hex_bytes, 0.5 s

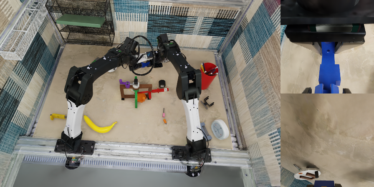R 70 855 700, -50 83 24, 23 39 -89, 22. L 14 800 662, 47 76 45, 23 38 -89, 33. Camera 946, 2 87 49, 100 -2 0

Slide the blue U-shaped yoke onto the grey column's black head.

7FF802809800800800FFF8068068008047F87F7FFF
